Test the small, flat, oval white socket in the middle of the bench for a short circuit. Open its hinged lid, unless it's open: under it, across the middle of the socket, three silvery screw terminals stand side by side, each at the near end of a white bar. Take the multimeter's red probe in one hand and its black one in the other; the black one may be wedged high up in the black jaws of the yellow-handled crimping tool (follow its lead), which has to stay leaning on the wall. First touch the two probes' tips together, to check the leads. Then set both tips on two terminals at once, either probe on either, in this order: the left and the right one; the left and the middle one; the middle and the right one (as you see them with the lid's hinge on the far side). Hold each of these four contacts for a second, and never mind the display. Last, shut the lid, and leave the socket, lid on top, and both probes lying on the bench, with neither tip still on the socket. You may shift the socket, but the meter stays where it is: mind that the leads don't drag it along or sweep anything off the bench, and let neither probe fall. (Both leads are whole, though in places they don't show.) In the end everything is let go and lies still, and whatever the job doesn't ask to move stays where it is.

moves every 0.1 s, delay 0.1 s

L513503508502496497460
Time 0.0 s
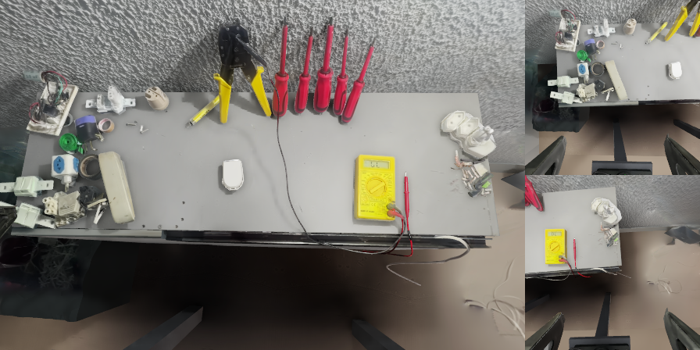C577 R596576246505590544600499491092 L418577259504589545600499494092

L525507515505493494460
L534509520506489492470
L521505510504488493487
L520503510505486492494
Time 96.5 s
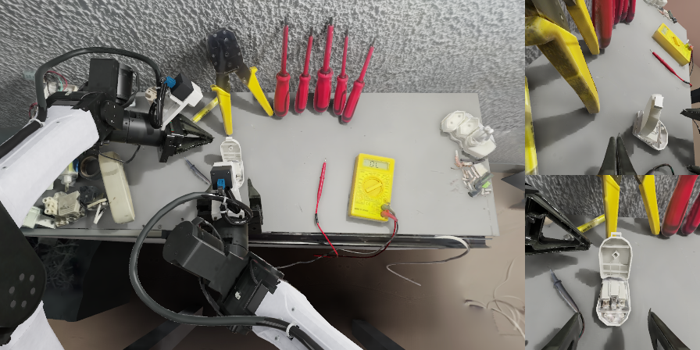C577 R478640280495554584600498507061 L467643302583555505533457416000

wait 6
R500507504499502500500
R500513507499504500500
R499515509500506500500
R499512510501506501500
R499505512502506502500
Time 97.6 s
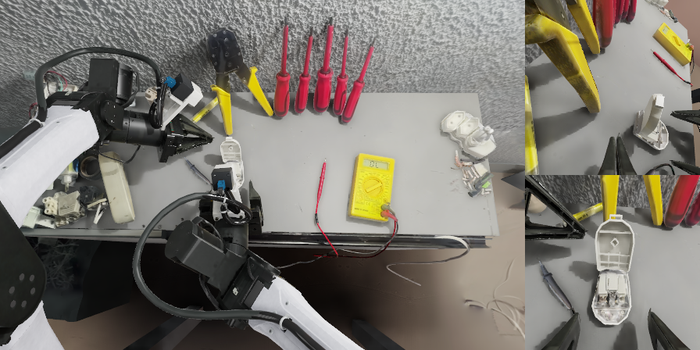C577 R478646280498556583600495506061 L467643303583555505534457416000

R498500512502505503500
R498499512502505503500
R499501512502504503500
R500502512502504503500
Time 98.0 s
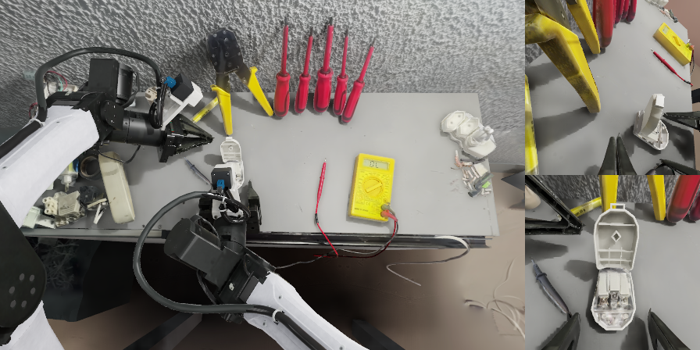C577 R478649281499556583600495504061 L467643303583555505534457416000

R501502512502504503500
R500499511501503503500
R500499510501503502500
R500499509501503502500
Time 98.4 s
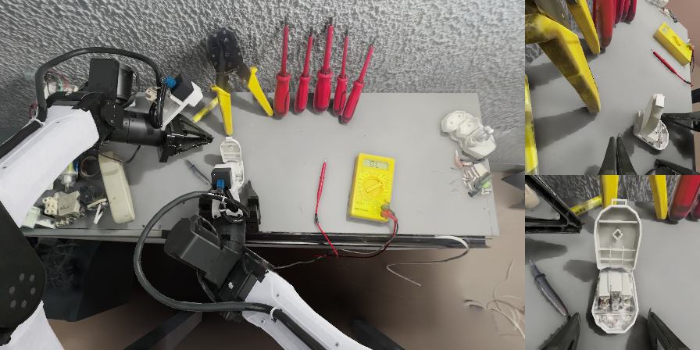C577 R477649282499555583600496504061 L467643303583555505534457416000

R500499509501503502500
R501499508501503502500
R501499508501503502500
R502499507
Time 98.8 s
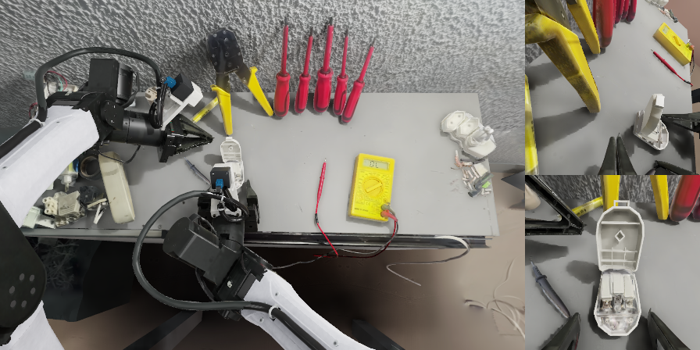C577 R476650282499555584600497503061 L467643303583555505534457416000

R502499506
R503499504
R502499502
hold
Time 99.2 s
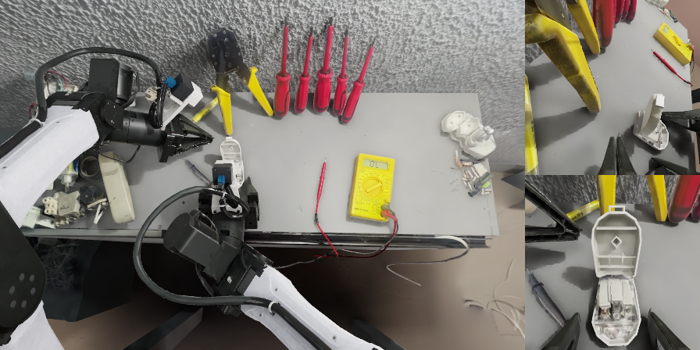C577 R477650284500554584600498501061 L467643303583555505534457416000

hold
hold
R499499500500500500474
R499499500500500500474
R499499500500500500488
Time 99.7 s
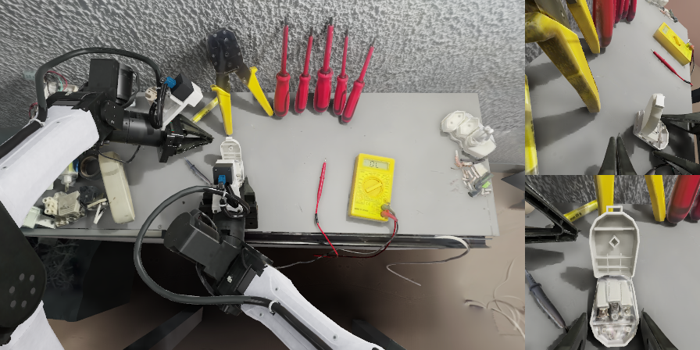C577 R477650284501554584600497501043 L467643302583555505534457416000

R499499500500500500493
R499499500500500500493
R499499500500500500493
R498499497
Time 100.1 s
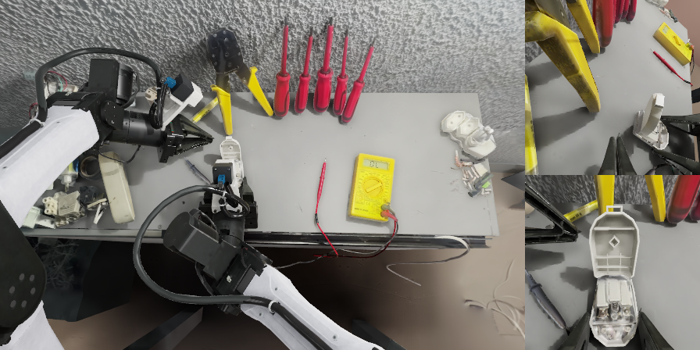C577 R477649284501554584600497501043 L467643302583555505534457416000

R498500494500499500490
R498499494 L507500498500502500500
R499500493 L514500495
R500500494 L519500495500504500500
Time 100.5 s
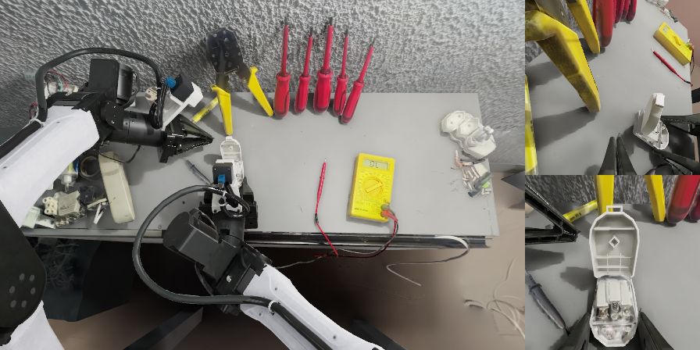C577 R477649284501555584600497500043 L467643302583555505534457416000

R500500494 L524499494500504500500
R500500494 L526497496500505500500
R500500494 L525497498500504500500
R500500494 L517493493
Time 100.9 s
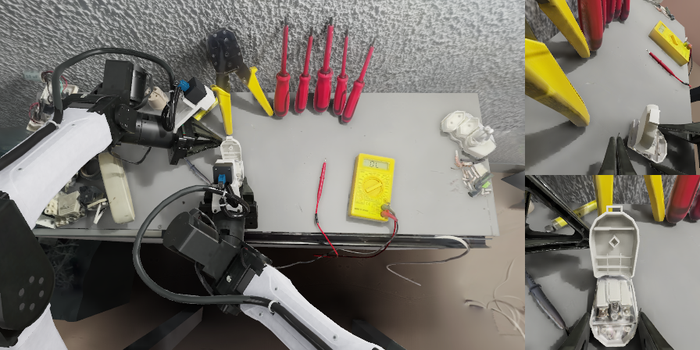C577 R477649284501555584600497500043 L473644301583555501531456415000

R500500494 L511487490
R499500495 L507482484
R499500495 L506474481503501500500
R499500496 L507469480506502500500
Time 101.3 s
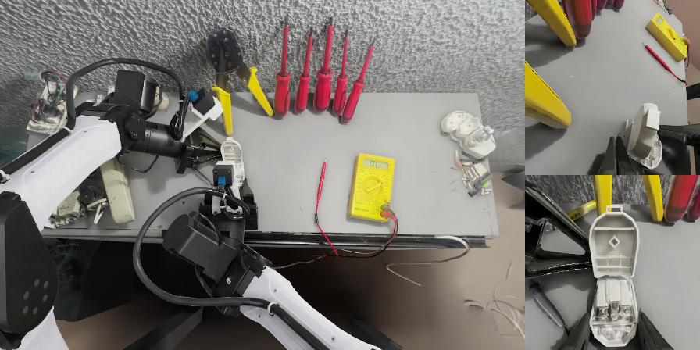C577 R478650283502554584600497500043 L475646296583556498531452418000

R499500497 L508472478506502499500
L510481474504502498500
L511488474502503498500
L510491480502502498500
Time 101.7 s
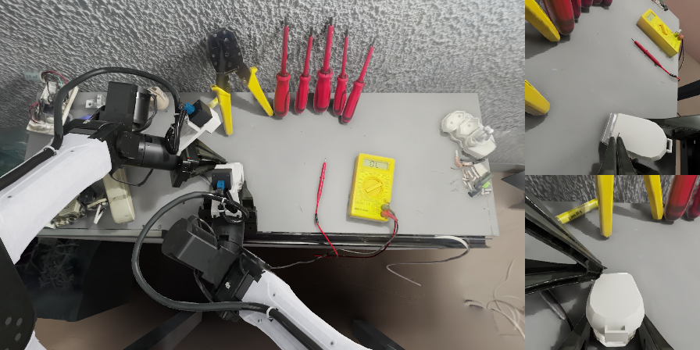C577 R477650282502553584600496500043 L474644289582557500531456416000

L508492487503502498500
L507493490503501499500
L507496490
L506497490
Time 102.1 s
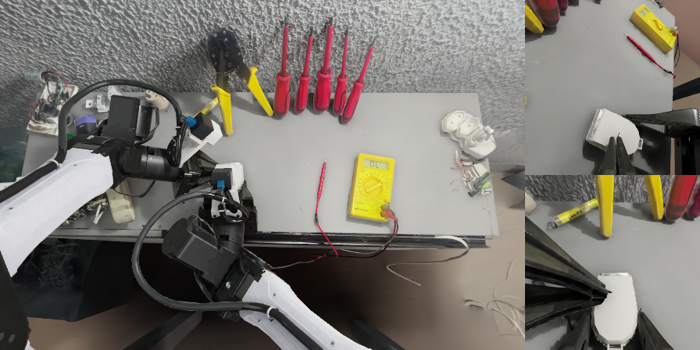C577 R477650282502554584600497500043 L475645285583555501530457415000

L506500492
L505503496
L504503496
L504505497
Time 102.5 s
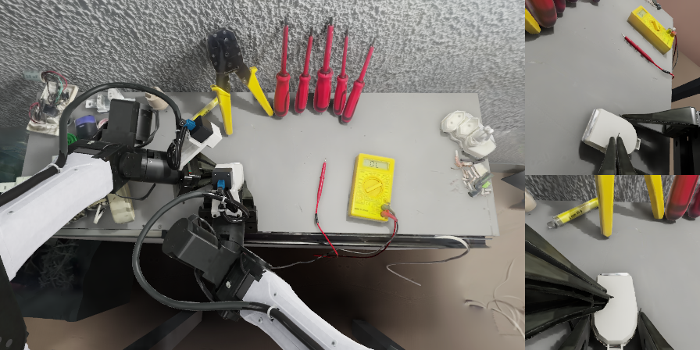C577 R477650282501554584600497501043 L475645285584554502530457415000

L504507498
L504507497
L504506497
L503506497
L503506497
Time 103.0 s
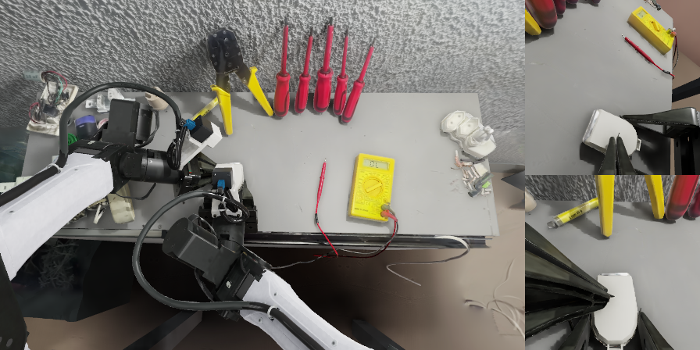C577 R477650282501554584600497501043 L476645285584554502530457415000

L503507497
L503506497
L503506497
L502506497
L501506498
L500506498
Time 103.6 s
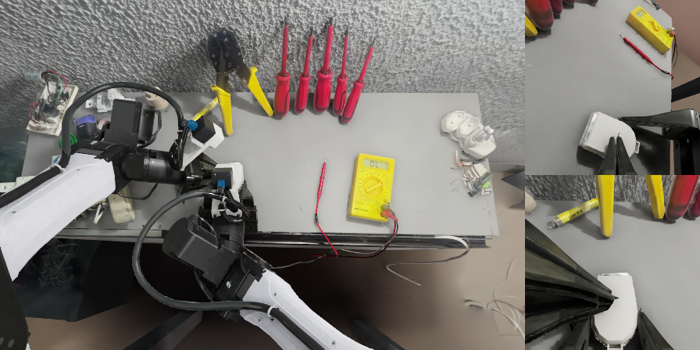C577 R477650282501554584600497501043 L476645285584554501529457414000

L500506498
L499506499
L499503498
L498500499
R500499500500500500518 L498495498
R500499500500500500518 L497490500
R500499500500500500512 L494484500
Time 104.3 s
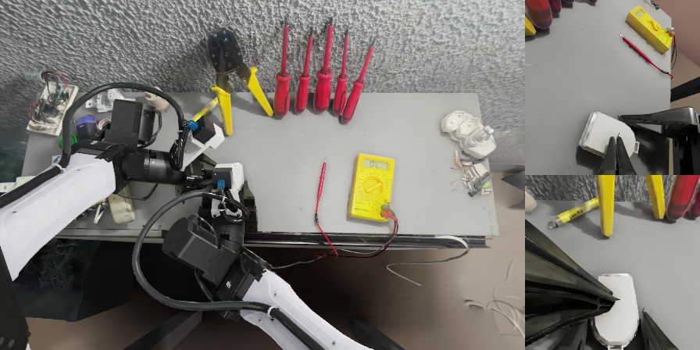C577 R477650282501555584600497501054 L476645284584554500529456415000

L491477501
R501494498 L485470500503500501500
R502488495 L481463500505500499500
R506477492 L478456502507500497500
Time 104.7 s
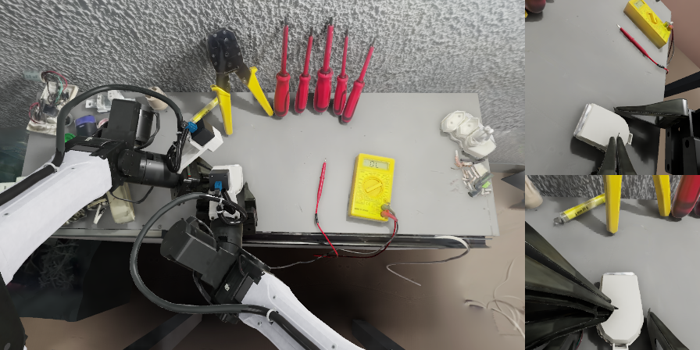C577 R476650280499556583600497503060 L474644281582558496530452418000

R509466490502503501500 L476451505510500497500
R515455490504503502500 L478448509513500496500
R518452491505504504500 L480449511514501496500
R520459490504504502500 L483453511514501496500
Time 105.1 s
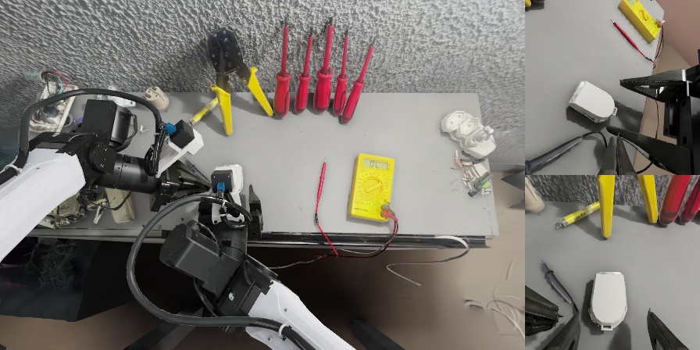C577 R479641278499557582600496504060 L467638277581558494531448420000

R516475493503504501500 L489460513514501496500
R515482494503504500500 L490461512513500496500
R515486494502503499500 L491461511512500496500
R515483494503504499500 L490461511512499496500
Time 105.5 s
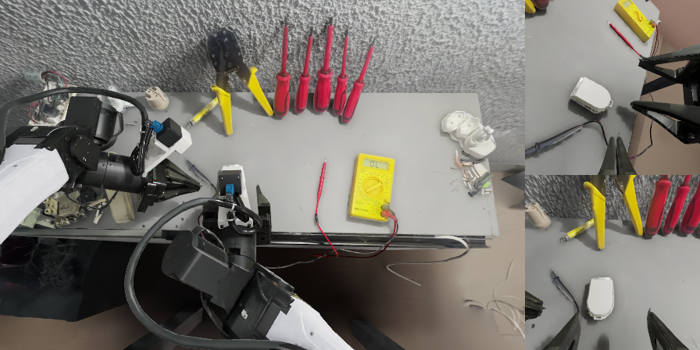C577 R483633275498557582600497504060 L464634277581558494530449419000

R513481496503504500500 L491461513513499496500
R512483497503504501500 L492463512512499496500
R511487497503504500500 L493464512511499496500
R511489497503504500500 L493465511511499496500
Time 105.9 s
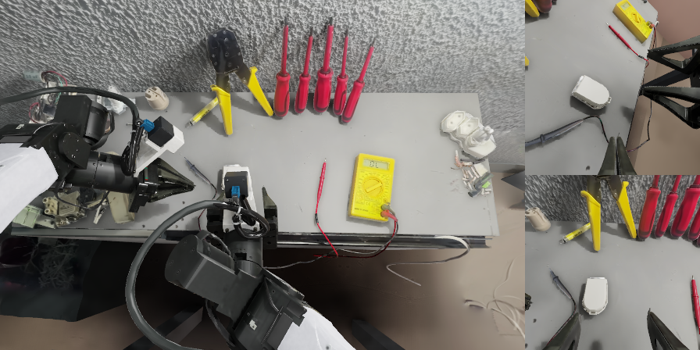C577 R485628274498557582600497504060 L462632276581558494530450419000

R511489498503503500500 L494465511511499496500
R512488498503504500500 L494465511511499497500
R511489498503504500500 L494465512511499497500
R509492499503503500500 L495466512511499497500
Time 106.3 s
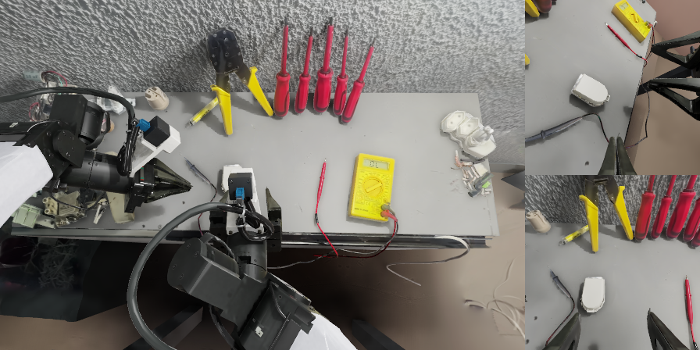C577 R487625273498556583600498504060 L461631276582558494529450418000

R508495500503504500500 L495468512511499497500
R507496500503504499500 L496469511511499497500
R506496501503504500500 L496469512511498497500
R506496501503504500500 L496470511510498497500
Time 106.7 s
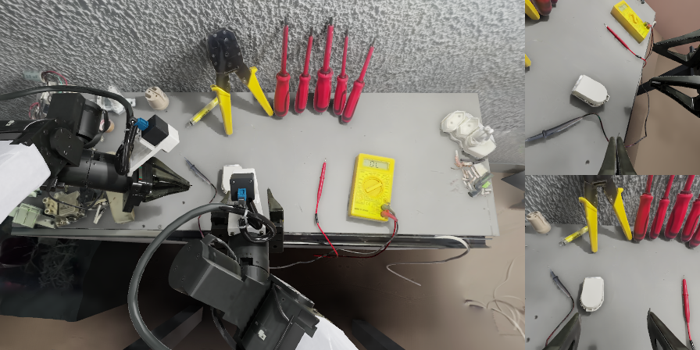C577 R487625273499556583600498503060 L460630276582558495529451418000

R506497501502503500500 L497474509508499497500
R504497500 L500484505505500497500
R502497500 L501494502502500497500
R501498500 L501498500
